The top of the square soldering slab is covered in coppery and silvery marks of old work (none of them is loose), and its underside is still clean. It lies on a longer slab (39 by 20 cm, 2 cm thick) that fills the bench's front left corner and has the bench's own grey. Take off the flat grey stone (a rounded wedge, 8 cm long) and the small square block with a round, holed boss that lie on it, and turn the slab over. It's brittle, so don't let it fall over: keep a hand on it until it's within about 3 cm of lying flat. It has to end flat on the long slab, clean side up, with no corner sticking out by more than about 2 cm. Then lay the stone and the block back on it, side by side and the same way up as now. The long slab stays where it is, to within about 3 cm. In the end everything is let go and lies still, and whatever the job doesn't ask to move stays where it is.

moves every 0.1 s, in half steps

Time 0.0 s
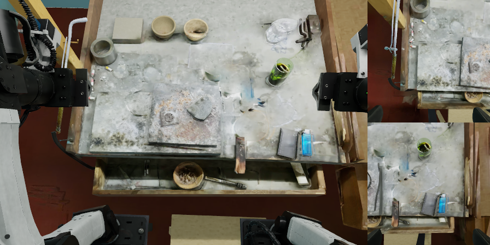C569 R578625312502589546600499496094 L440625316502588547600499498094

L515514503496498500500
L530528505493498499500
L548548509487494500500
L552556513485490501500
L554558516485484501500
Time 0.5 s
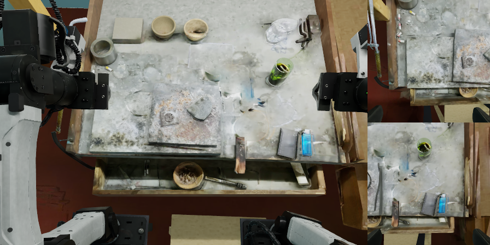C569 R578625312502589546600499496094 L450632317504592540600497495094

L531542515489484501500
L529544516490482503500
L536546517490482503500
L550560517486484503500
L537550514488484502500
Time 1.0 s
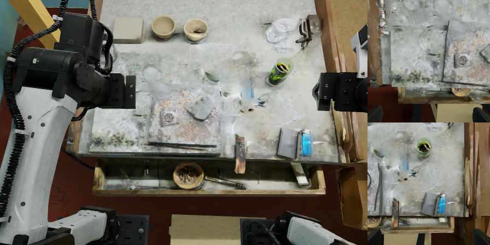C569 R578625312502589546600499496094 L461642319503595530600497499094

L535548515488482504494
L540548515488482504494
L553558515486484503500
L540552511488486502500
L537552510487486505500
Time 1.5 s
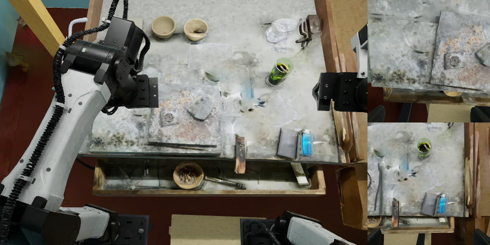C569 R578625312502589546600499496094 L471652321502598522600497505089

L541552512487486505500
L554560512484486504500
L540548511488488504500
L540546511488486502500
L542544511489486501500
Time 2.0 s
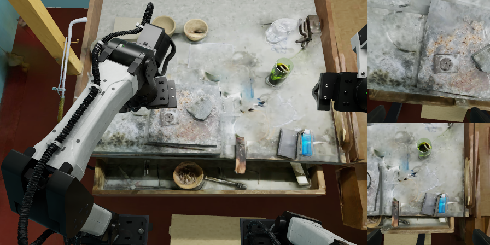C569 R578625312502589546600499496094 L480663323500599512600499510089

L549550510485488501500
L549542510488490499500
L537532510492490498500
L527524508494490497500
L519522506492492498495
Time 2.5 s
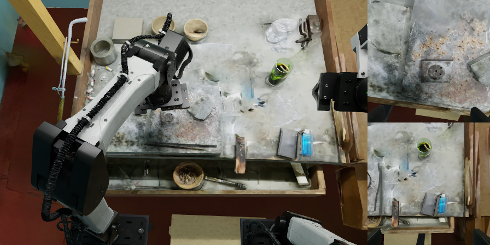C569 R578625312502589546600499496094 L486672325498600506599501514088

L518522504492494498500
L517518502493496499500
L516514500495496498500
L515512499495496498500
L513514500495496498500
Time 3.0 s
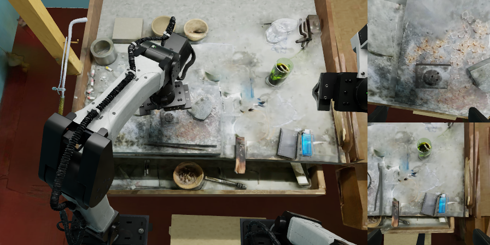C569 R578625312502589546600499496094 L488676326499600504599501516085

L512516498493496499500
L510512497493496499500
L509508495493498499500
L508502494495498498500
L506500494
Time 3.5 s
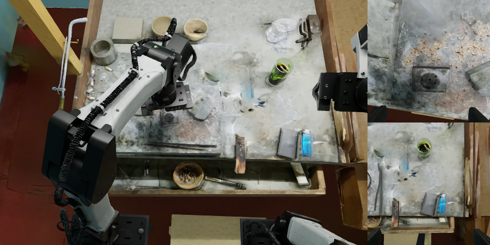C569 R578625312503589546600499496094 L489678326499600503599501517085

L506500494
L505500493
L505500493
L503500494
L503500494
L503500494
L503500494
L503500494
L503500494
L503500494
L501498493
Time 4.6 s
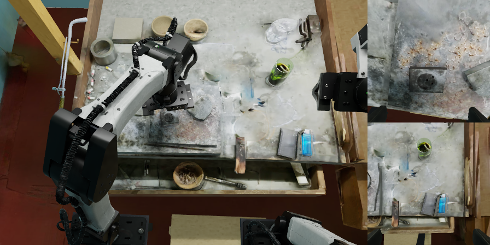C569 R578625312503589546600499496094 L490678326500600502599500517085

L498498492
L496498493
L495498491
L496512493
L498524492
L498544492
L498564492
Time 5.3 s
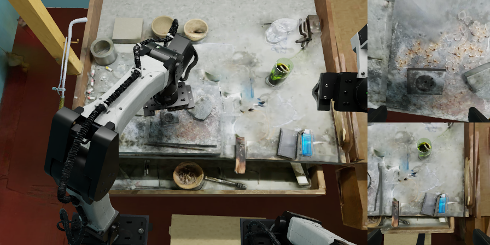C569 R578625312503589546600499496094 L490680326500600501598500517085

L498572492
L498568496
L501558502
L501554502
L501542502
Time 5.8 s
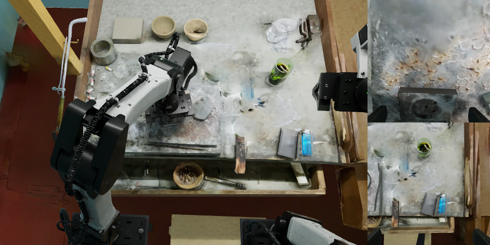C569 R578625312503589546600499496094 L490691326499600500598501517085

L499534498
R484512504496506502500 L499520498500500500460
R468524508495510503500 L497520495498500501460
R447538515489518506500 L498520492498500501468
R441544520489526506500 L499520494500500500481
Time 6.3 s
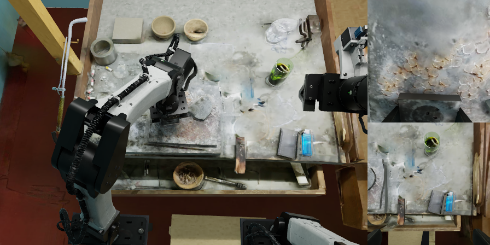C569 R571629313501591542600501495094 L490692326499600501598501517055

R441546525489534506500 L499520494500500500481
R464538522493532504500 L498518492498500501481
R466538521492536502500 L496516493
R459540522490538503500 L495512491498502501490
R442548524488536504500 L495508491
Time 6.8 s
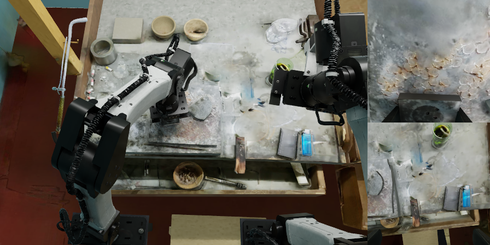C569 R559637316503594534598503482094 L490692326499600501598501517055

R458542520490532503500 L495508491
R460542519490534503500 L485486492498508501490
R456542519490536503500 L477466494500512500490
R442550522488536504500 L468446495500516500490
R456540519492530502500 L469442494500514500490
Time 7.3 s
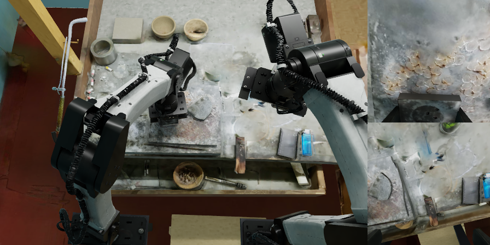C569 R547647319504597524595504468094 L488691325498600499599502514055

R456538519492532502500 L451428497502516499490
R452536521493532504500 L436418495504520498490
R440544523490534503500 L419414493504524498490
R450530522495528503500 L434426492504520498490
R449524523496530505500 L431442489504524498490
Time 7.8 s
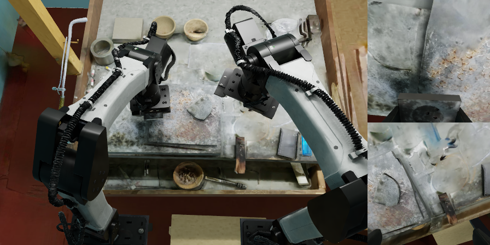C569 R537657322506599515589502454094 L478682326499600499600501508055

R444524523496532505500 L424454489502526499490
R433534527492532506500 L408460488502526499490
R444532518491526505500 L422466485503522501490
R445534516489528506500 L425480479501526502490
R439532517490530507500 L423496475498528501490
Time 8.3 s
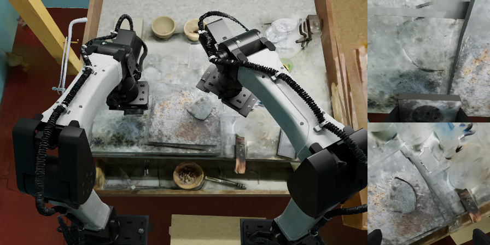C569 R526664327505599510581502441094 L464679328500600500600500499055

R430536517487530509500 L414504475498530501490
R440534507486524508500 L424500481501524502490
R455534501487524505495 L443504487504524500490
R470528498488522504495 L458508493509524500490
R475526500489520506500 L460512494509522500490
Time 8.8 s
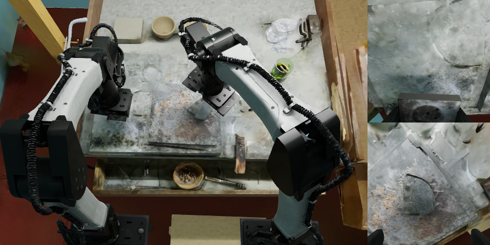C569 R517671330503600503573500431090 L452683325500600496599499489055

R477526499491516505500 L462510497509518500490
R477522499491514505500 L467504502510516502490
R479520500492512502500 L474502502510514502490
R481518499492510502500 L477504499507512501490
R485512497494508501500 L480502497507510501490
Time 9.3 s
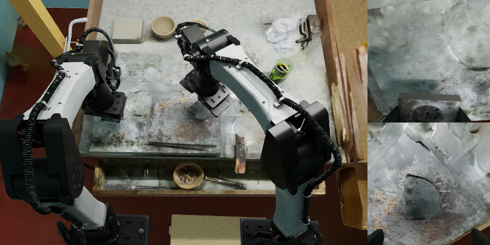C569 R514676331501600500568500427090 L448686325500600498599499484055

R488510495494506501500 L482504496505510502490
R490510494494506501500 L484506495505510502490
R492512493494506501500 L484510495505510502490
R494514492493504499500 L483508493505508502490
R495512491493504499500 L486504494504506503490
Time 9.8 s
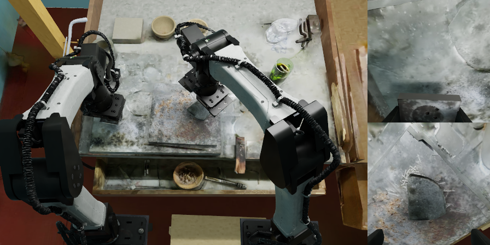C569 R513676331499600501567501425090 L446688325500600499598499481055

R497512490492504498500 L488498495503504501490
R496512488492502498500 L489496497
R498512488492502498500 L489496497
R498510488492502498500 L489496497
R498510488492502498500 L491496496
R498510488492502498500 L491496496
R498510488492502498500 L491496496
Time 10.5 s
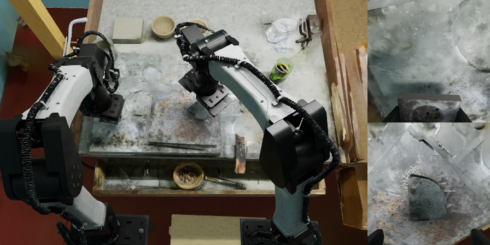C569 R513677332499600501566501425090 L446688325500600499598499480055

R498510488492502498500 L493496495
R498508488492502498500 L493496495
R499504489495502498500 L494496497
R502498492 L494496497
R503494494 L494496497
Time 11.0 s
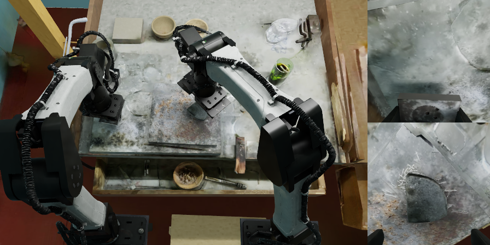C569 R513678331500600499566499425090 L446688325500600499598499480055

R503494494 L493496495
R503494494 L494496497
R503494494 L495496496
R503494494 L495496496
R503494494 L495496496
R503494494 L495496496
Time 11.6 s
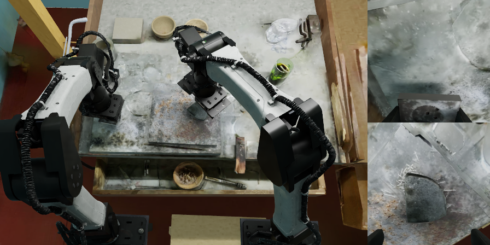C569 R513678331500600498565499424090 L445688325500600499598499480055

R502496495 L495496496
R501496497 L495496496
L498496496
L499494498
L499492503
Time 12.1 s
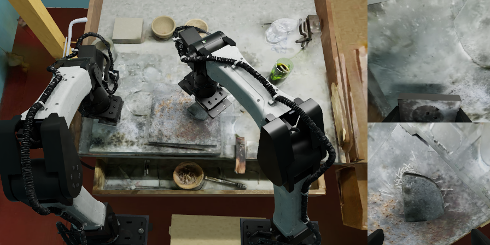C569 R513678330500600498565498424090 L445689324500600498598499479055

L499492503
L499494503
R498510501 L499500503
R499522503 L499506503
R498542505 L498522501
R498564505 L498534501
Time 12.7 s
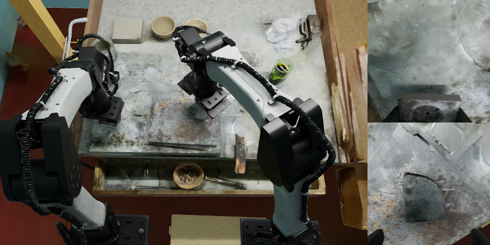C569 R513679330500600498565498424090 L445690324500600499598499479055

R500576504 L499538503503500501529
R498578505 L498538505503500501529
R498568508 L499530507503500501522
R496558509 L498524505
R498544508504502503460 L499510503
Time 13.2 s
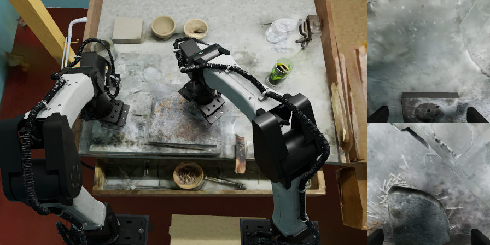C569 R513689330501600497565497424081 L445694325500600502598500479082

R498534505503502501460 L500498500
R500526504501502502468 L501468497496506500500
R504526498499502498481 L502440499497512499500
R504526498499500498481 L502440499497510499500
R504526498499500498481 L508440498501522497500
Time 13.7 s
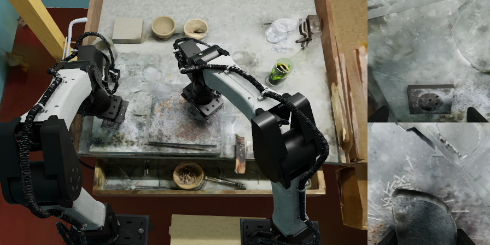C569 R512690331500600498565499424059 L445688326500600503597501475082

R504526498 L514446492499534494500
R506514499499496498490 L526452493500546491500
R507504501499492498490 L537452501503554489500
R520476503499478498490 L544458502503556489505
R532450508499466498490 L549464503503554489505
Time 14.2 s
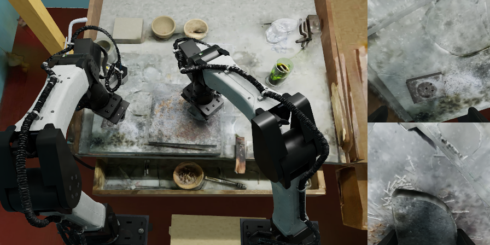C569 R513689331500600497568498427059 L448682326504600505587499451085

R536440508500464500490 L547472502503546489500
R552430517501460502490 L544476502503544489500
R572428520501458502490 L545476503503544489500
R572426520503458501490 L544476506503540489500
R578434524505454502490 L547478507505542488500
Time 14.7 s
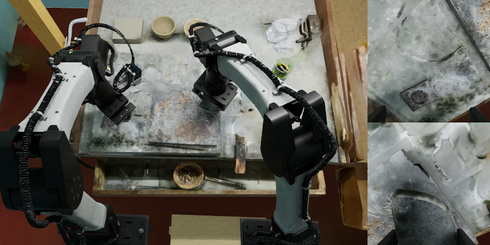C569 R522684334501600494581496442059 L454680328509599506572497431086

R582444522506450503490 L548484506502544487500
R579450521506452503490 L545488503502540487500
R581466525509452504490 L548492506502542487500
R578482524509450504490 L550498505501544488500
R569490522511452503490 L547500507502540490500
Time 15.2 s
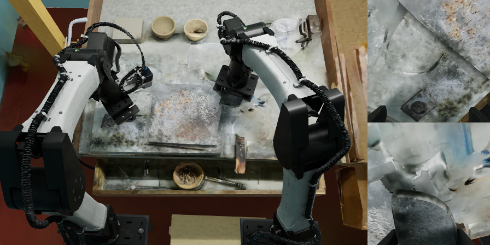C569 R537683338501600492593496463059 L459678329515599507553498415086

R560514520511452503490 L548508509501542488506
R551534523513450502490 L548516509501544488506
R542536523514454504490 L544518510499540489500
R532534526514458504490 L548522513502546487500
R524532528514464504490 L550528517504550486500
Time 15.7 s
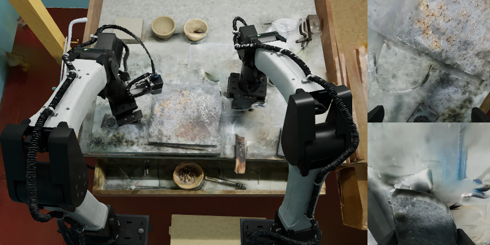C569 R544691338501600493599498486059 L465680329520598504531497405091

R517522523513474502490 L548536518506556486500
R511516517510482502490 L545544517506558486500
R511508512507490501490 L539546513504548486500
R511504512504492500490 L533546507502536487500
R512504510504494500490 L530544502499526489500
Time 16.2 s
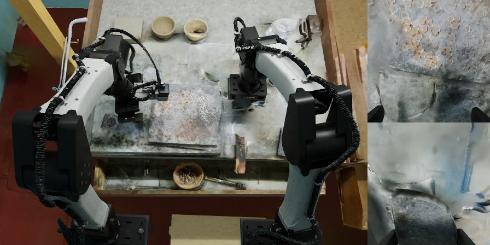C569 R545693340501600496600499494059 L469686332525597503505502400091

R511504508504496500490 L529542496497520490500
R511504508 L528540492494514494500
R511504508 L527538490494510494500
R513504507 L525538491493506495500
R513504507 L523540492493504495500
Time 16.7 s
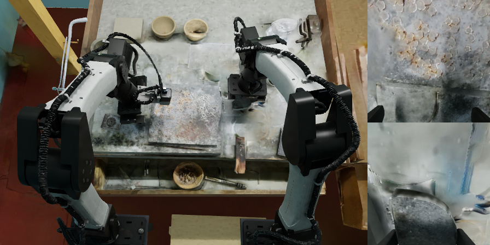C569 R545693340501600496600499495059 L470689332526596503499504400091

R512502505 L522538490490504494500
R510502506 L521532489490504494500
R509502504 L519526490490502494500
R509502504 L519524490491502496500
R511502503 L518524488491502496500
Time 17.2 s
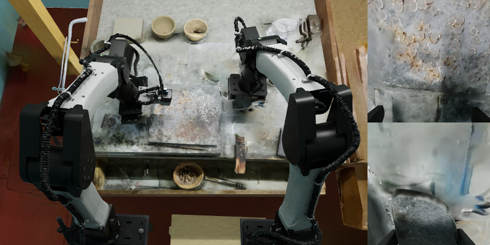C569 R545693340500600497600499495059 L471691332526596504499504400091

R509502504 L518524486491502496500
R511502503 L518524486490502494500
R511502503 L518522486490502494500
R509502504 L518520486490502494500
R511502503 L518520486491502496500
R511502503 L516520487491502496500
R511502503 L516520487491502496500
R511502503 L518520486491502496500
R511502503 L518520486491502496500
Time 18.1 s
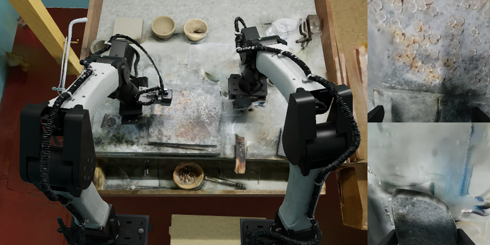C569 R545694340500600497600499495059 L471691332526596504498504400091

R509500504 L516520487491502496500
R505498504 L517520489491502496500
R502496504 L517520489491502496500
L516520487491502496500
L517520489491502496500
L516520487491502496500
L516520487491502496500
L517520489491502496500
L516520487491502496500
L516520487491502496500
L516520487491502496500
L516520487491502496500
R500504500 L516520487491502496500
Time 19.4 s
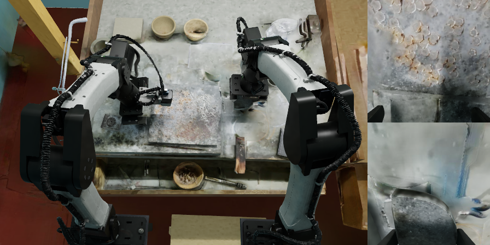C569 R546694341500600497600499496059 L471692332527596503498504400091

R501510502 L514520488491502496500
R500526500 L509518491494502497500
R500538500 L503512496
R500544500499500498529 L502508499
R501544502499500498529 L500508500
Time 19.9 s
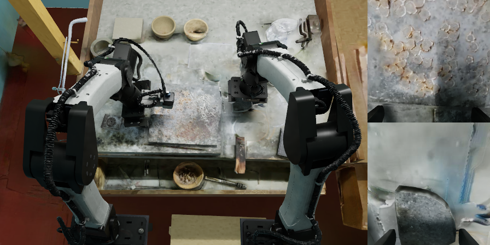C569 R546697341500600499600500496076 L473694331528596500497501400091

R499538503499500498522 L500508500
R501532497 L499506498
R500516496 L499504498
R500504496
R501480493
R500462491
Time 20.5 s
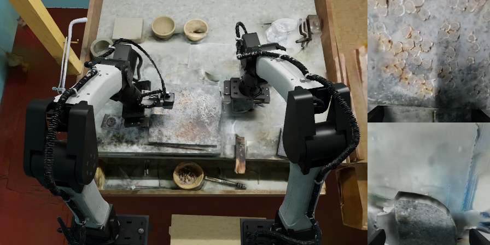C569 R546699341500600499600500496087 L473694331528596500497501400091

R502446490
R499438494
R499436494
R500446496
R499448494
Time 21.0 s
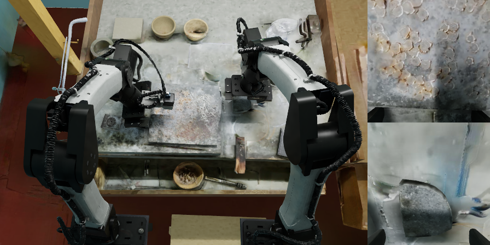C569 R546694340501600497600499496087 L473695331528596500497501400091

R499450494
R499450494
R498446496
R496446497
R498446496
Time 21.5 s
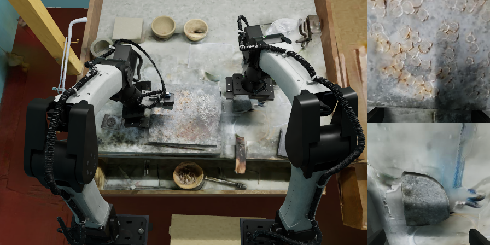C569 R546691339501600496600499496087 L473695331528596500497501400091

R499454498
R499460498
R497464499
R497466499
R498466501
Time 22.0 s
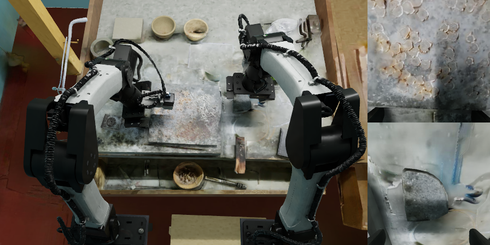C569 R547689339501600496600499496087 L473695331528596500497501400091

R498466501
R496466502
R496466502
R498466501
R499466503
R499466503
R496466502
R496466502
R496466502
R499466503
R498466496506502506500 L501502502
R497470490509504513500 L503504501
R493476474512506527500 L513504502498500496500
R492486464515508542500 L520504503499500494500
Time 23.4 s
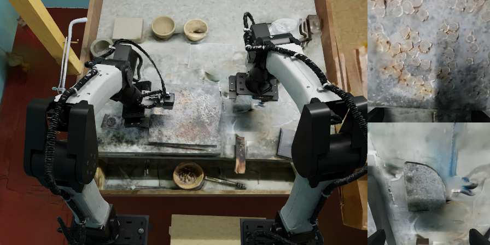C569 R548685335496600499600504494087 L473695331528596500497500400091

R483482468518510551500 L533496503499502489500
R472474481524510558500 L548490504500504484500
R462464488528508560500 L562480506502506478500
R459460490528508562500 L578470506502508474500
R459456490528508562500 L591464508503508471500
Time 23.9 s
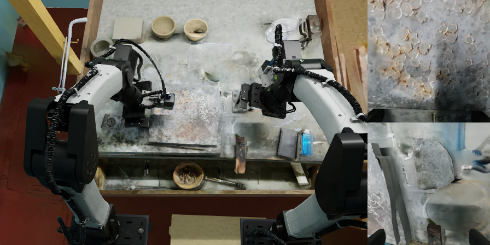C569 R547682327468594510593533486087 L473695331528596499496501400091

R457454491529508564500 L605458510505508470500
R458462489529508564496 L617458510504510469500
R458466484528508565500 L619458511504510469500
R459476483528508565500 L618462512505512470500
R459478483529508566500 L615464511505512470500
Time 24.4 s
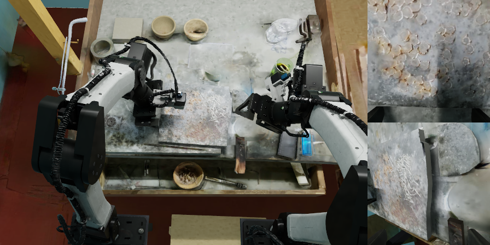C569 R544679320442578525577562485084 L482694331529596498493500400091

R467486493530510565500 L613466512505512470500
R473490505533510566500 L613466512505512470500
R479496520533506557500 L600468508504510473500
R482502530532504551500 L587470506504508473500
R478512535527500538500 L554476503500502484500
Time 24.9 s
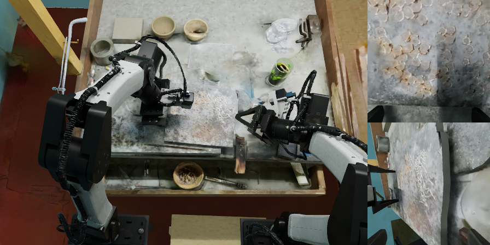C569 R542684318426555539555583488084 L486693331528596497492500400091

R476524531519498526500 L526480502500498496500
R479512525515496519500 L505466502501498497500
R482502521513494516500 L490456503501496497500
R481494510511494512500 L486456503
R480496501507494512500 L483444502
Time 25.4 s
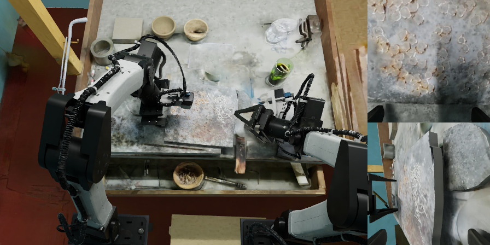C569 R542688323424549544550586491084 L485693330528596495492497400091

R480496497504492512500 L480436506
R480498492502492512500 L481430510506500499500
R479498491499492512500 L485428510508500498500
R481498490499492512500 L486432508508500498500
R481498490499492512500 L487436505508500498500
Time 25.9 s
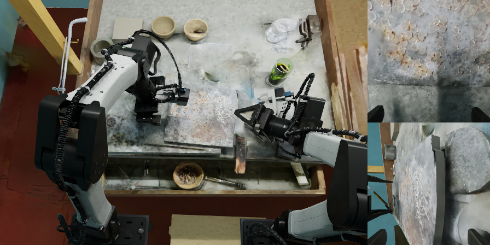C569 R542688324424548544550586492084 L482688330528596494492496400091

R481500490499492512500 L488440507508500498500
R481498490499492512500 L489440508510500497500
R481498490499492512500 L489440508511500499500
R481500490499492512500 L490442507511498499500
R481498490499492512500 L493446508511498499500
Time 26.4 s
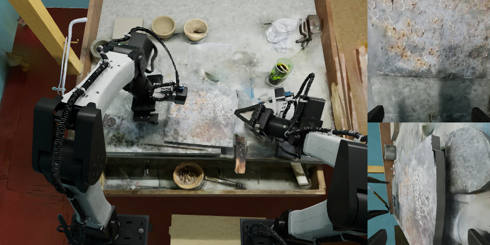C569 R542688324424548544550586492084 L481686330528596493492495400091

R481498490499492512500 L493450508511498499500
R481498490499492512500 L493454508511498499500
R481498490499492512500 L494454510511498499500
R481498490499492512500 L494454510511498499500
R482500492498494510500 L494454510511498499500
